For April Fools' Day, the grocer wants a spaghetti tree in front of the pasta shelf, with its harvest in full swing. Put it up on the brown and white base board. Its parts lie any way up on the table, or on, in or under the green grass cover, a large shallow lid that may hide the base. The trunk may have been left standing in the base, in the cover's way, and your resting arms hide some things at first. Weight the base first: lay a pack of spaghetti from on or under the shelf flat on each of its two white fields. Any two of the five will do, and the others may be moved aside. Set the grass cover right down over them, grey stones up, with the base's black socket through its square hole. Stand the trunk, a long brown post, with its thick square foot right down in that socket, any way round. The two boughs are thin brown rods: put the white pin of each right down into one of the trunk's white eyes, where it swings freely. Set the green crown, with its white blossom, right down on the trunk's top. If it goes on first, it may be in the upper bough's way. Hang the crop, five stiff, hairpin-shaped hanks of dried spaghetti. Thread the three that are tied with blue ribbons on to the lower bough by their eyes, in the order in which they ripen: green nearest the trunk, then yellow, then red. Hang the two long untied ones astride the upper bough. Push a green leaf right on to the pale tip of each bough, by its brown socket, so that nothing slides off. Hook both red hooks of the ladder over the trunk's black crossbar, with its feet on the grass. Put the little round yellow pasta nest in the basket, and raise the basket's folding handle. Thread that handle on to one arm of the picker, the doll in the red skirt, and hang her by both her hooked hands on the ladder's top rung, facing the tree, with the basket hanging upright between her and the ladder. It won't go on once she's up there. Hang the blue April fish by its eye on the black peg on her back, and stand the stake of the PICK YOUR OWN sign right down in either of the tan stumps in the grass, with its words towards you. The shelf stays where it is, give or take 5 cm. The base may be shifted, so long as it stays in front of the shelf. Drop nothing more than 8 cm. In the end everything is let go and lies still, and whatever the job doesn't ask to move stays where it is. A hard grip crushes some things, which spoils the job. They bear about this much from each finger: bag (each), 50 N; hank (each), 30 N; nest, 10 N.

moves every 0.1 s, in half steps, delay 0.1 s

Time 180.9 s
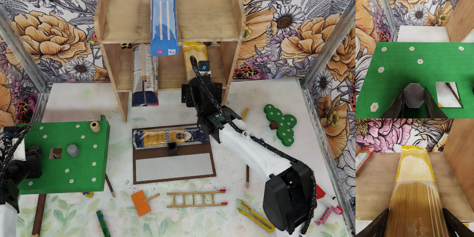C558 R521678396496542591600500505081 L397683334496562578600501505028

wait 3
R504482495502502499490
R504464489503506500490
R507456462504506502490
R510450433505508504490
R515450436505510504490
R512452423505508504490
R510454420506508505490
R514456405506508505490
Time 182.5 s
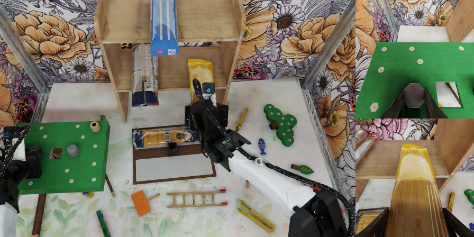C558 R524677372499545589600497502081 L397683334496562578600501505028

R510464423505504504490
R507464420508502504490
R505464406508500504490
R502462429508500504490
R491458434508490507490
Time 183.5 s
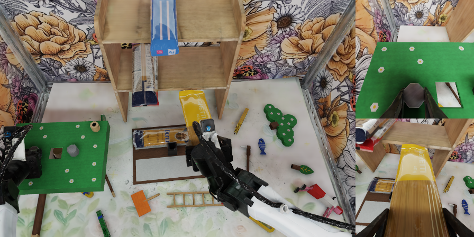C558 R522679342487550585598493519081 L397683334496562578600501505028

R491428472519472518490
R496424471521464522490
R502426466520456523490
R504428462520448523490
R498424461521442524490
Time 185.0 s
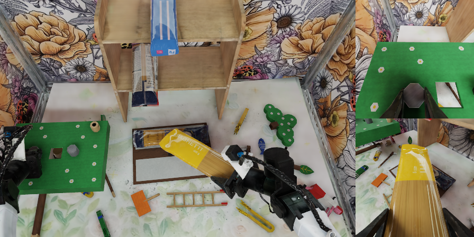C558 R532689325427550547555502583081 L397683334496562578600501505028

R454502502530430517490
R452508503526430518490
R456480501527444520490
R452472509525446524490
R445474514524446525490
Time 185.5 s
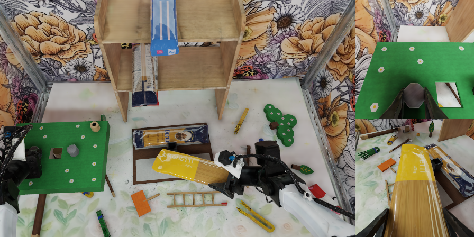C558 R529705326418552524530503595081 L397683334496562578600501505028

R447476512518448527490
R446494515511452524490
R444496515506452525490
R440490520505454526490
R441490524505460526490
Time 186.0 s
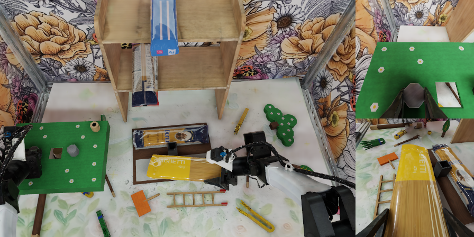C558 R524714333415551508509499600081 L397683334496562578600501505028

R445486516503466528490
R448480514502470529490
R455470506499476528490
R460468500499478528490
R464464495497482530490
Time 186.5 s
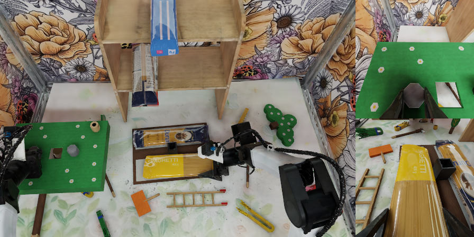C558 R519723341415552500498497600081 L397683334496562578600501505028

R465466494496482528490
R466466491496484528490
R467458492496484528490
R470462490495486526490
R470466490494488525490
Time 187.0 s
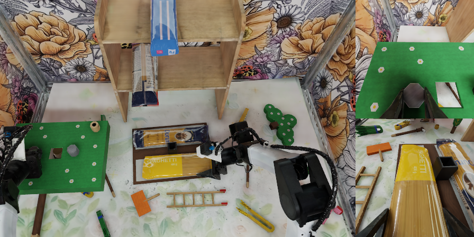C558 R518725342414551498496497600081 L397683334496562578600501505028

R472472489491488522490
R473474490490488520490
R474474489492490519490
R476472485492490519490
R478470484493490518490
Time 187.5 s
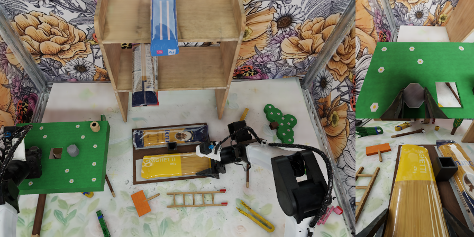C558 R517726343413549497494497600081 L397683334496562578600501505028

R478470484493490518490
R478470484493490518490
R478470484493490518490
R478470484493492518490
R481470484492492516490
R486470488492494516490
R491472492494496515490
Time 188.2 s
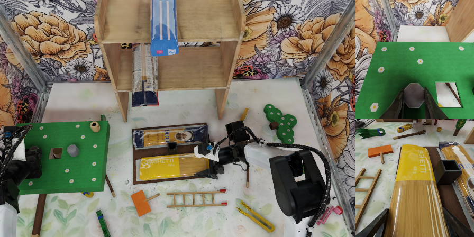C558 R515726342412548494492498600081 L397683334496562578600501505028

R494478495497496512490
R496484495497498510490
R499488498498500507490
R500494500
hold
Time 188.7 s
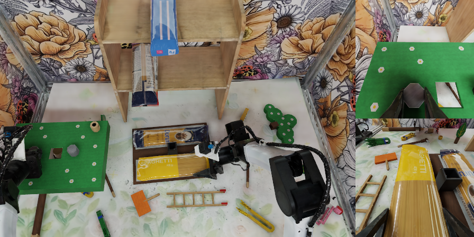C558 R514723340410542491490500600081 L397683334496562578600501505028

hold
hold
hold
hold
hold
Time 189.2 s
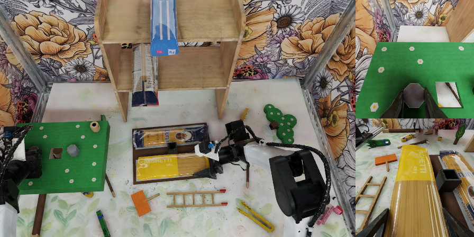C558 R514722341409541491490500600081 L397683334496562578600501505028

hold
hold
hold
R498506507
R494510515503500498490
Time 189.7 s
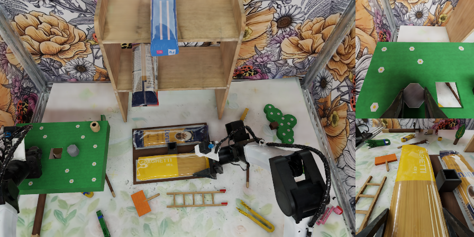C558 R514723341409541491490500600081 L397683334496562578600501505028

R493510518
R493514520
R492518523504500499490
R494522519
R495526516
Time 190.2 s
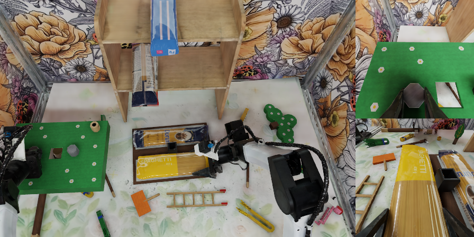C558 R514724342409541492490499600081 L397683334496562578600501505028

R496524511
R498524507499500498490
R499522506
R498518504
R498514504
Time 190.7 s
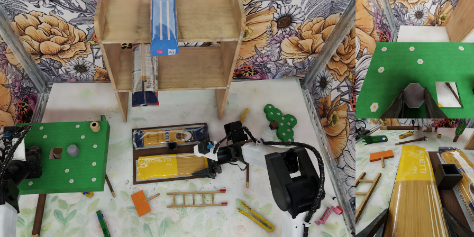C558 R513727343409541492490499600081 L397683334496562578600501505028

R498510507
R498510507
R499510506
R499508506
R498502507
R499500506
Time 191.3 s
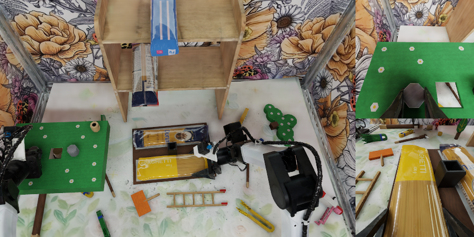C558 R513728343409541491490501600081 L397683334496562578600501505028

hold
hold
hold
hold
R500502500500500500514
R500502500500500500514
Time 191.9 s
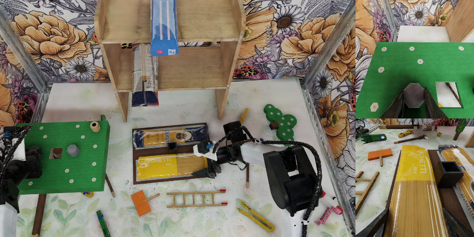C558 R513728343409541491490500600082 L397683334496562578600501505028

R500502500500500497511
R505516496498502491500
R508520494497504490500
R508520494497504490500
R508520494497504490500
R506518495497504490500
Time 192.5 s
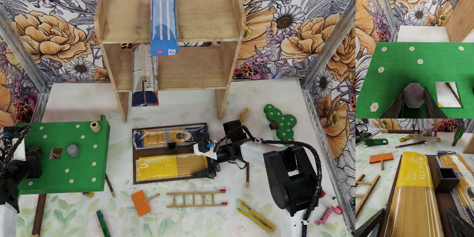C558 R512726344408538491489498599093 L397683334496562578600501505028

R505514496497502492500
R503508498
R502502499
R502500499
hold
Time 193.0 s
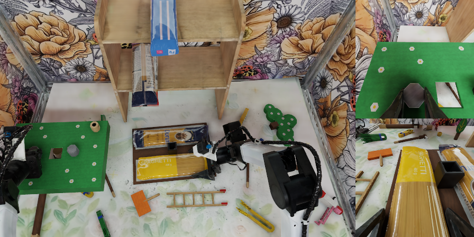C558 R513728343409542491490500600093 L397683334496562578600501505028

hold
hold
hold
R506478495496500501500 L503498508503486500490
R513458488490500500500 L504498515504472502490
R513434498491504502500 L530502520506472501490
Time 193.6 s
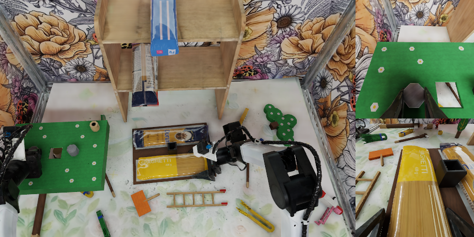C558 R513728342410542490490503599093 L397683335494562578600501507028

R511412512495506506500 L551504522507476500490
R508414521499508508500 L546502518508480501490
R519412528500514510500 L548502517510482500490
R527412530501518512500 L550504520510482500490
R535404534502520513500 L561504522510484500490
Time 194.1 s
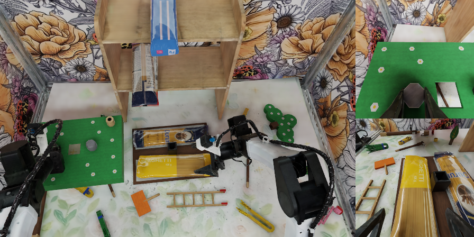C558 R516717344409542494495504600094 L410686339490562578599501512028

R536406531502520513500 L567504522510486500490
R534414525502518513500 L562504523509484498490
R528424521501516514500 L555508524509482498490
R525436516502514513500 L556514525508482497490
R521444514501512512500 L558516524506484498490
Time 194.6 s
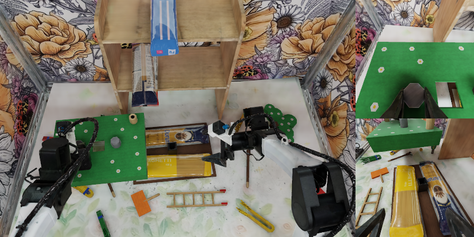C558 R523703350408539507508501600094 L428689342491560579599500511028

R517448512503510510500 L561516524506486498490
R512458509504506509500 L536508518507484500490
R510462507504504509500 L537504520507484500490
R510466507506504508500 L545500524509486498490
R512466506506504508500 L563504528507488500490
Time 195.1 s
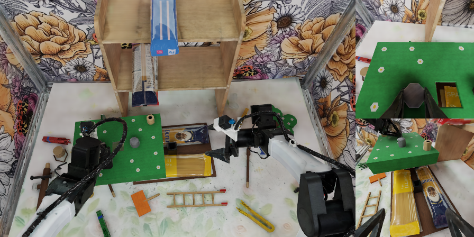C558 R525697352408537512514501599094 L441694345491562578599499512028

R509468506506502508500 L546494525509490498490
R507470502506500508500 L546488528512488499490
R504476502505500506500 L549488528512486499490
R501476502505500506500 L564494532510488500490
R501476502505498506500 L548494524510490500490
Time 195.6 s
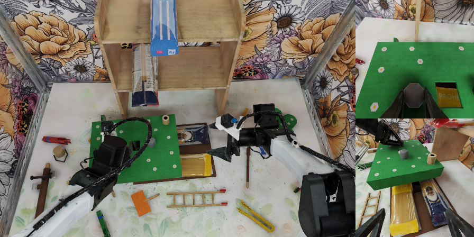C558 R527696352408536514515501599094 L455698348492563577599500511028

R501476502505498506500 L544496522508488501490
R501478502505498506500 L550496523507488502490
R501482502505500504500 L563500528505490504490
R500488503 L570506523504494502490
R500494503 L554508519502492503490
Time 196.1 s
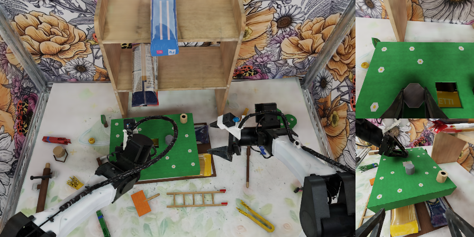C558 R527693352407534514515500599094 L470700351494563578600499509028

L539506516504490505490
R500504500 L529502516504490505490
R500504500 L521502512504490505490
R500504500 L514500509502490506490
R500504500 L508500507503490508490
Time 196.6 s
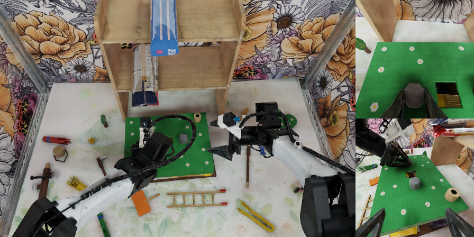C558 R527692352407533514515499599094 L480702354495563578600498508028

R500504500 L505500506503490508490
R500504500 L504500505502492506490
R500504500 L505500506502494506490
R500504500 L505498506502494506490
R500504500 L508498507502494506490
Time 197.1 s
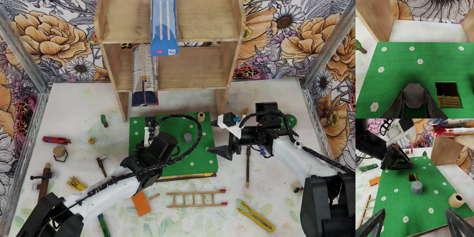C558 R527692352407533514515499599094 L483703355495562578600498507028

R500504500 L504500505502494506490
R500504500 L497500502502494506490
R500504500 L491500502502492506490
R500504500 L491500502502492506490
R500504500 L491500502502492506490
R500504500 L491500502502492506490
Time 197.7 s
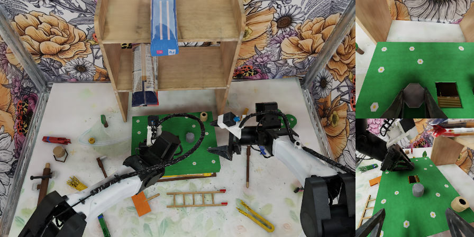C558 R527692352407533514515499599094 L485703355496562578600498507028

R500504500 L491500502502494506490
R500504500 L493498500501496504490
R500504500 L496498501
R500504500
R500504500
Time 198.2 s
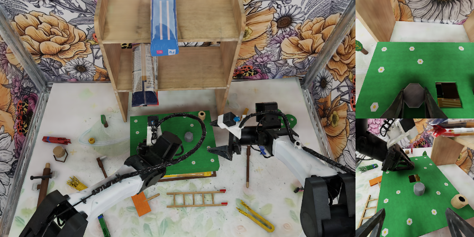C558 R527692352407533514515499599094 L484703356492561578600500510028

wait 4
L501506504504498499490
L500512507506496498490
L502518509506498498490
L502522506505498496490
L501522502505500496490
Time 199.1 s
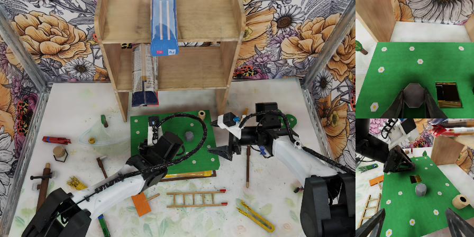C558 R527693352407534515515499599094 L485704357491561579599501511028

L499526498
L498526497
L497524500
L497524500505500496490
L497524500
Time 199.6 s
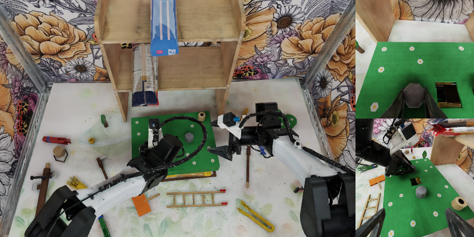C558 R527693352407534515515499599094 L485707357492560580599499511028

L495526496
L495524496500500500490
L494522495
L494520495
L494516495
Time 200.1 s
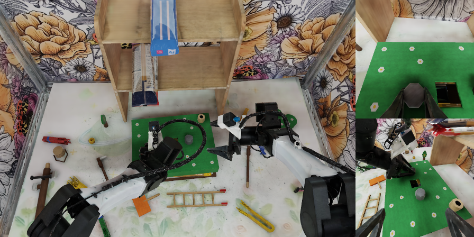C558 R527693352407534515515499599094 L485710357492560580599499511028

L494514495
L495512496
L495512496
L495512496
L495510496
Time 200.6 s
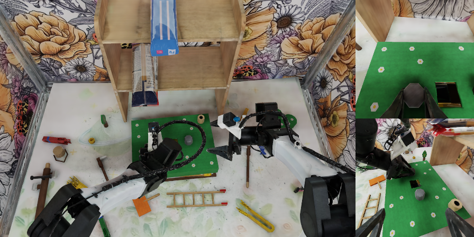C558 R527693352407534515515499599094 L484712356492560580599499511028

L497504500
hold
hold
hold
hold
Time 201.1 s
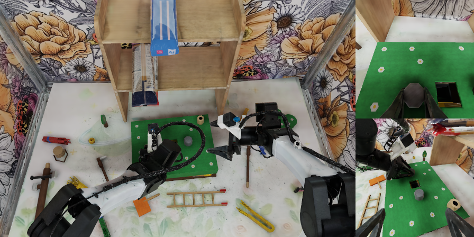C558 R527693352407534515515499599094 L484712356492559580599499511028

hold
L497502502498498501490
L493502508
L492504509
L493500508
L494496509
L498496507
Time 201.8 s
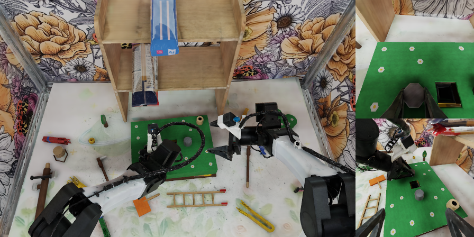C558 R527693352407534515515499599094 L484713356492560580599499511028

L498496507
L498496507
L498496507
L498496507
L498496507
L499496506
L501496504
hold
L503500498
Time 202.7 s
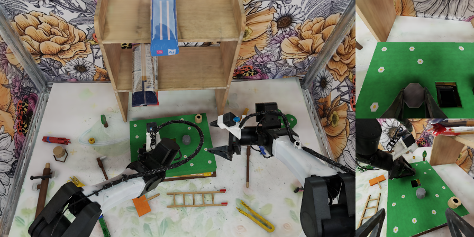C558 R527693352407534515515499599094 L483713357491559580599499512028

L503500498
L503500498
L503500498
L503500498
L503500498
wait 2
L505500494
L510498490
L510498487500502500490
L509498488
L504498492
L499496496
L498496497
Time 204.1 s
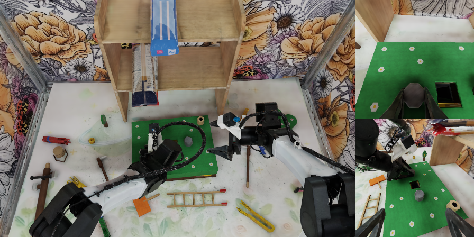C558 R527693352407534515515499599094 L484713356492560579599500510028

L498496497
L498496497
L498496497
L498496497
L496496498
L496496498
L496496498
L497494500
L498494501
L498494501
hold
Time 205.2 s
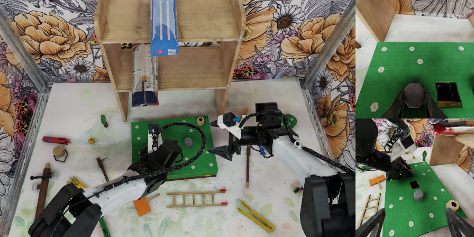C558 R527693352407534515515499599094 L484713356492560580599500511028

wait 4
L497502502
L492504506
L492502506
L499500506
L500500507500500500490
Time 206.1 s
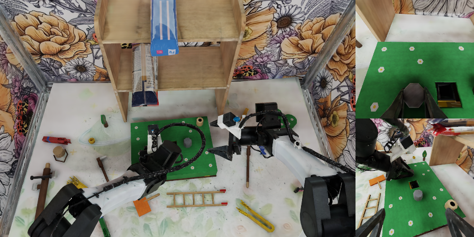C558 R527693352407534515515499599094 L484714355491560579599500511028

L500504507
L500508507
L500512507498500501490
L502514509
L502516509
L504516512
L506518515500500500490
L504522512
L503528510
L499534506497500502490
L498536504495500504490
L497536502494500505490
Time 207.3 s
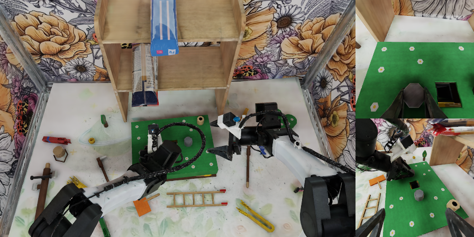C558 R527693352407534515515499599094 L484713356492559580599499511028

L497534502495500504490
L497532502495500504490
L497532502495500504490
L498530504495500504490
L497528502495500504490
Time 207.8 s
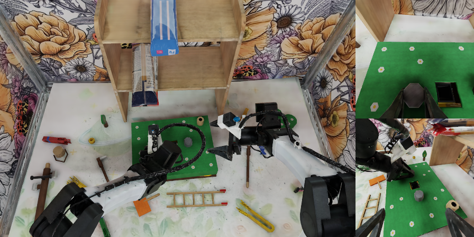C558 R527693352407534515515499599094 L484714356492559580599499511028

L494522502495500504490
L497508502
L497508500
L497508500
L497508500
L497506500
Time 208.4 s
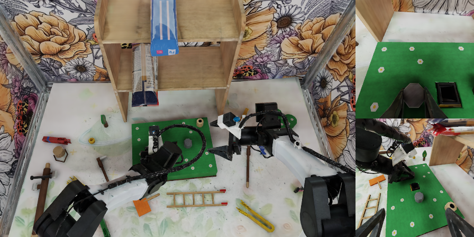C558 R527693352407534515515499599094 L484717356491560579599500511028

L498506501
L500506500
L499506498
L499504498
hold
L499504498
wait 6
L500504497498500501523
L500502497498500501523
L500502497498500501520
L505492496
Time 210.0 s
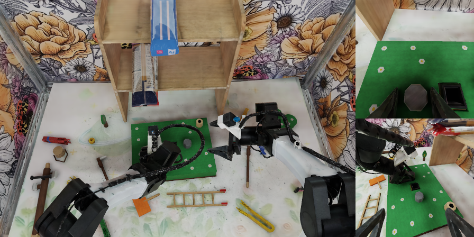C558 R527693352407534515515499599094 L483718357491561578599501511048

L506492495
L506492495
L505492496
L503492498
L502492499
L502492499
L502492499
L502492499
L502494499
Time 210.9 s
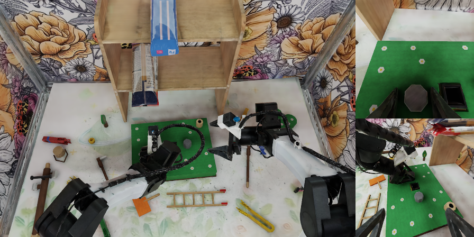C558 R527693352407534515515499599094 L483718356490562578599501511049

L500494500
L500494500
L500494500
L500494500
L500494500
L498494501
L497494502
L497494502
L497494502
L490488477500496503500
L486482451495492506500
L488480427488498511500
L491488414482504513500
